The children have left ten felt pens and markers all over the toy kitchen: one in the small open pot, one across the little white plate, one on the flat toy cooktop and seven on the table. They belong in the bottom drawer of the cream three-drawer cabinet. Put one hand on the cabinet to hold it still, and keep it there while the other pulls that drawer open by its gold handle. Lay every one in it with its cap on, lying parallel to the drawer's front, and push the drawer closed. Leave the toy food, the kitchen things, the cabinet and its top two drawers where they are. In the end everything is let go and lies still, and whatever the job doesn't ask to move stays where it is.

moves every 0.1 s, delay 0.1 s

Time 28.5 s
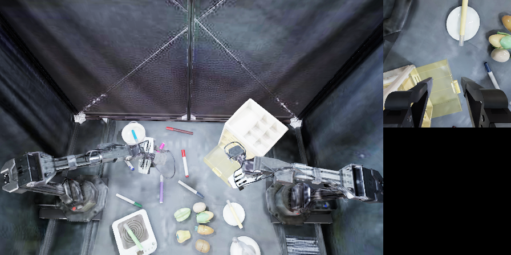C563 R563729305499600498411498455041 L472755341544587522516468593043

R497539486500501500500 L473512510495508508500
R498529489 L480511508496504506500
R498530489500501499500 L479511508495505505500
R498534488500502499500 L476512508495509506500
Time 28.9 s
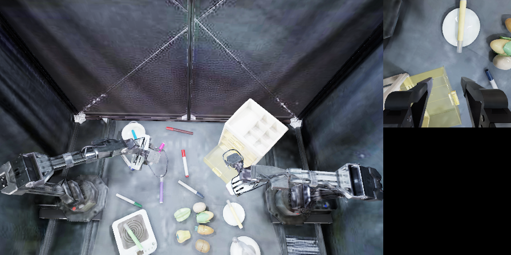C563 R562740302498600498410498456041 L464757343540590515529472591043

R498538487 L472514510494509507500
R498538487 L468515512493511508500
R499538486500501499500 L464516512492513509500
R500528490 L472515509493509507500
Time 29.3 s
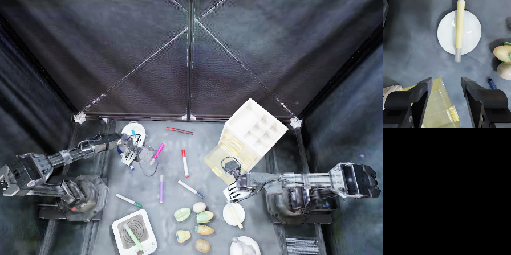C563 R562752298498600498409498458041 L454759346534594506547478585043

R500522492 L473515510492509506500
R500519493 L472515511492512506500
R500516494500501499500 L476512512493509505500
R501509495 L479511511493507504500
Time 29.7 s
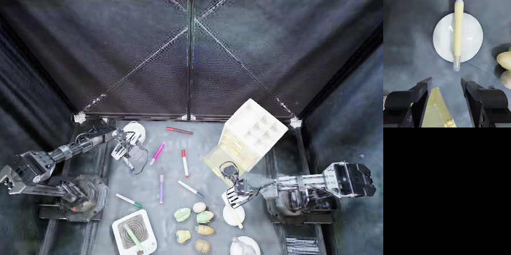C563 R561759295498600498409498458041 L443762349526596496562487578043

R501505497 L483510509493507503500
R501503498 L483510509494506503500
R501503498 L486510509495505503500
R501502498 L490509507495504502500
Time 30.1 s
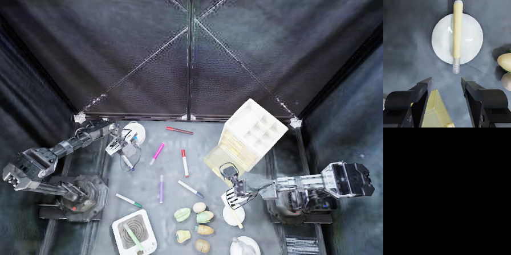C563 R561761295498600498409498459041 L435763352521597488571493570043

R501502498 L492508506495503502500
R501502498 L493508506496502501500
L493508506496502501500
L493508506496502501500
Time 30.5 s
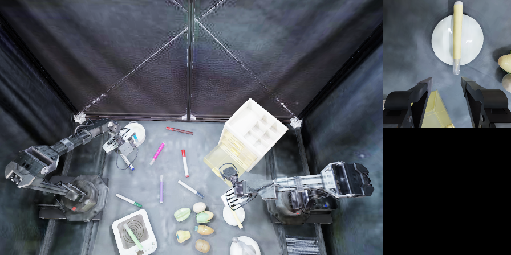C563 R561761294499600498409498459041 L433764352519597485574496567043

L493508506496502501500
L494508506496501501500
L497507505497500501500
L500507503497499501500
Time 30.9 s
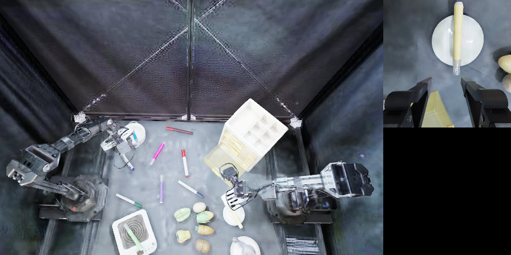C563 R561761294499600498409499459041 L430765353517597483577498564043

L501506503497499500500
L502506503497499500500
L501506503
L501505502
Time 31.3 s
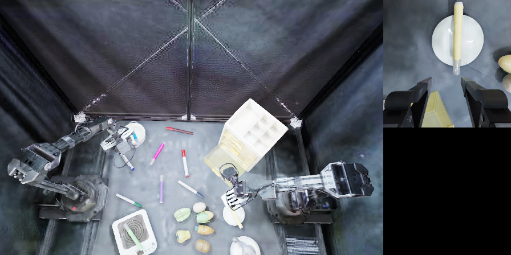C563 R562761294499600498409499459041 L430765354516597482577499564043

L501503501
hold
hold
hold
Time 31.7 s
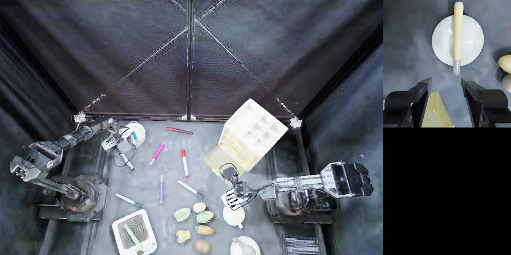C563 R562761294499600498409499459041 L430766354517597480576500565043

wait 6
R500505489
R500509480
R500516470
R500521467
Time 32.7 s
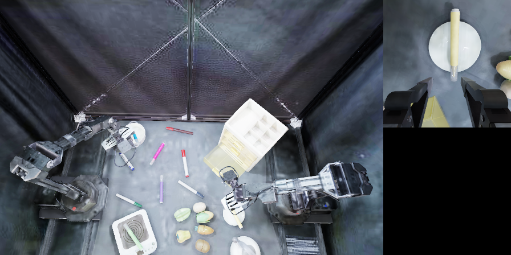C563 R561763290499600498409499459041 L430766354517597480576500565043

R500518474
R500521484
R499524491
R500521496
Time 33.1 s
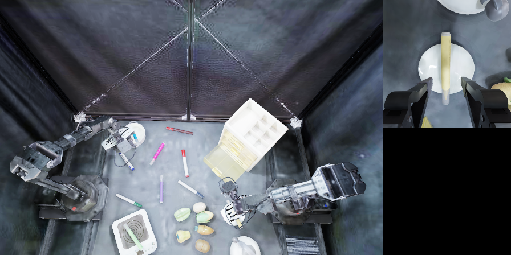C563 R561771281499600498409499459041 L430766354517597480576500565043

R501516499
R501510501
R500507501
R500504501
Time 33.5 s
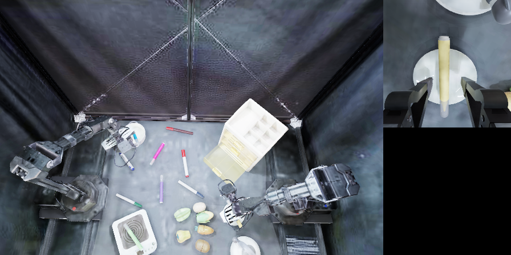C563 R561776280499600498409498458041 L430766354517597480576500565043

R501502501
hold
hold
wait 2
R500501501500500500460
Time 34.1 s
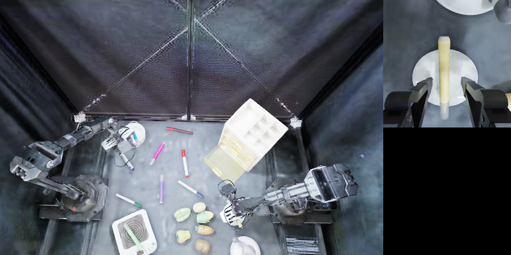C563 R561777280499600498409499459041 L430766354517597480576500565043

R500500501500500500460
R500500501500501500473
R499500500500500500488
R500500501500500500488
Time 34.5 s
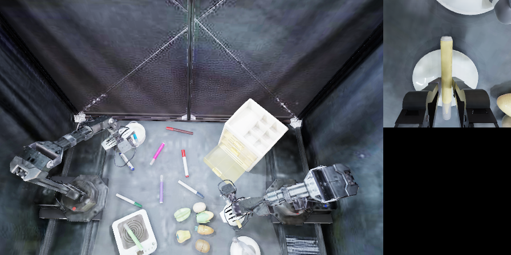C563 R562777280499600498409498459013 L430766354517597480576500565043

R499500500500500500488
R499485501
R499470502
R494455511497500507490
R489449520495500513490
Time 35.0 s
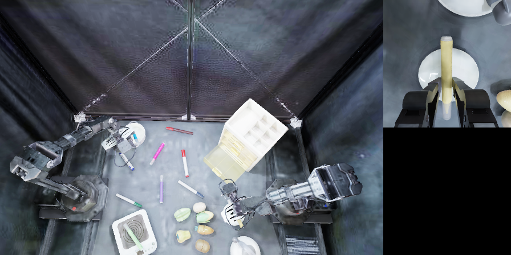C563 R562770281499600498409498458013 L430766354517597480576500565043

R490464517496501510490
R494482508498501505490
R496493500
R495495499
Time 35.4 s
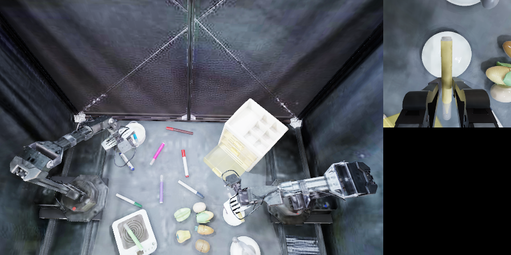C563 R561762286491599495409490460013 L430766354517597480576500565043

R495496499
R495496499
R496497499
R497498500
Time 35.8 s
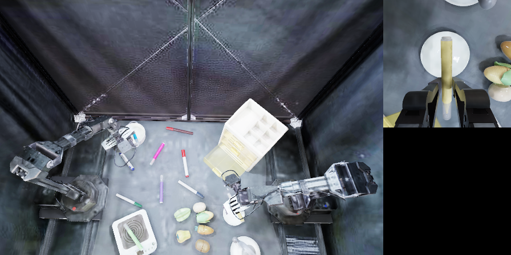C563 R560761286490599494409489459013 L430766354517597480576500565043

hold
hold
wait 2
R497498515504497496490 L496505495
R493495529507495492490 L492510490
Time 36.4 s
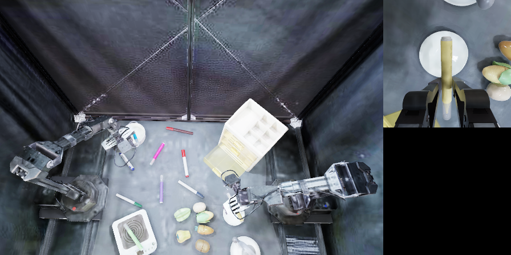C563 R560761286491599495410489458013 L430766354517597481576500565043

R495496528507496492490 L492510489
R494496531507496491490 L491513486
R493496534509494489490 L491517484
R494496533508494490490 L491516484
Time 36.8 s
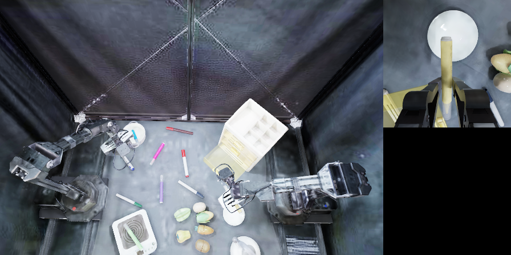C563 R557759296500600503413502452013 L428770351517597481576500565043

R494496535508494490490 L494515487
R493495538509494488490 L497516490
R494495534508495489490 L498515491
R493494536508495489490 L498513491
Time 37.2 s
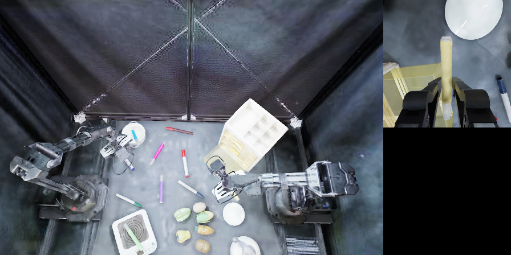C563 R554757308513598513418518446013 L427775349518597482576499565043

R493494538508494488490 L499511491
R494495534507495489490 L499509491
R495496536507495489490 L500509492
R495497539508494487490 L500509491
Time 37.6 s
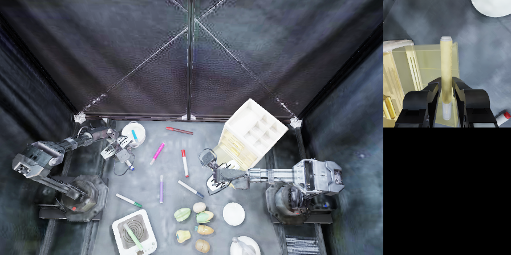C563 R551755320524594523426533442013 L427778348518597482575498566043

R497497536507495489490 L499508491
R503508532505497492490 L499508492
R509518530504498495490 L499508492
R510520526503499496490 L499507492
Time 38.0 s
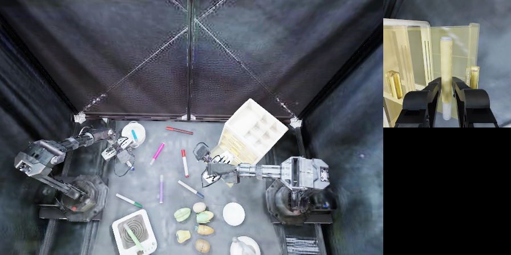C563 R550757331533589531434545440013 L427780348518597482575498566043

R515526522502499497490 L499507492
R519530518 L499508491
R515523512 L499506492
R515519510 L499506492
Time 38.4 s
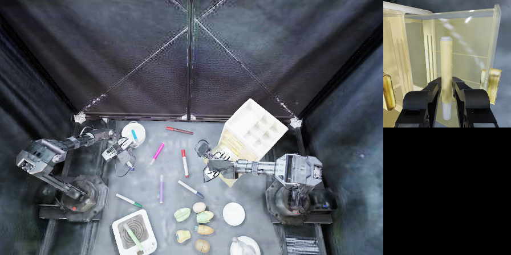C563 R554765338535588533436548439013 L427782348518597482575498566043

R515519509 L499507492
R513516508 L499506492499501500460
R512512506 L499506492499501500460
R509507503 L498504490498502501472
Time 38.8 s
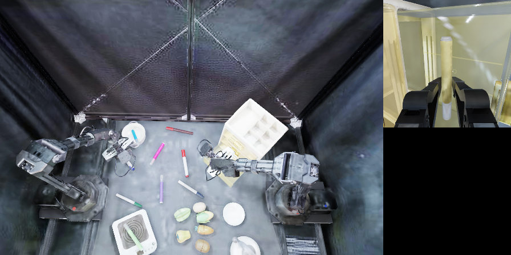C563 R557771341535588533437548439013 L428782349518597483575498566021

R506503501 L497503489498502501488
R506502500 L497503490498501501488
R506501500 L496504491498501501488
R506501500501502499514 L497504490
R506501501501502499513 L497504490
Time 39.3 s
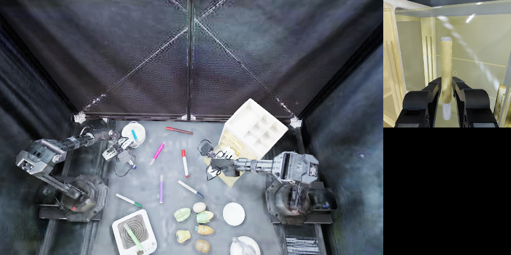C563 R557772342535588533437548439014 L428782349519597483575497566013

R505500501501501499510 L497504490
R503500500 L497504490
L497504490
L497504490
